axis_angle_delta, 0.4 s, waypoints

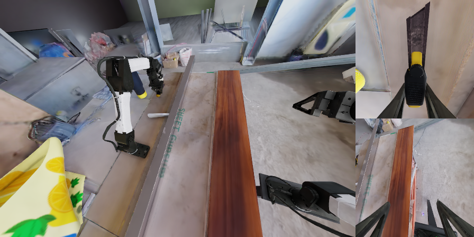R 225 -310 255, 62 22 -75, 7 -97 -23, 91. L 460 401 31, 7 2 -100, 7 -100 -1, 32. Camera -82 3 551, 51 27 -82, 29 -95 -13

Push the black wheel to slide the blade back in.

right position: 0.8 -0.7 1.3; rotation: -0.89 -0.40 -0.22 0.5; gripper: 9.2
left position: -0.7 0.1 -2.3; rotation: -0.31 0.95 -0.02 1.8; gripper: 0.0
